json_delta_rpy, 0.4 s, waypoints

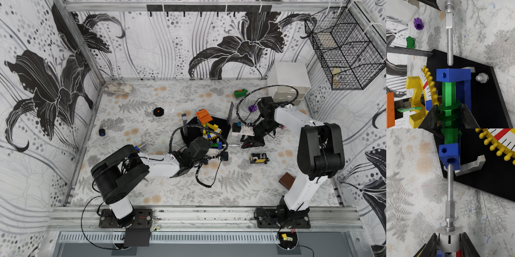R 295 -176 77, -14 51 -85, 99 -1 -16, 29. L 288 -28 74, 64 -49 -59, -67 1 -74, 25. Camera -125 39 903, 52 1 -86, 0 -100 -1

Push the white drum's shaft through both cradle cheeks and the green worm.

{"right": {"position": {"x": 1.0, "y": 5.0, "z": 0.5}, "rotation": {"roll": 0.1, "pitch": -0.2, "yaw": 0.1}, "grip": 0.00}, "left": {"position": {"x": 0.2, "y": 0.3, "z": -0.1}, "rotation": {"roll": 0.1, "pitch": 0.0, "yaw": 0.0}, "grip": 0.00}}
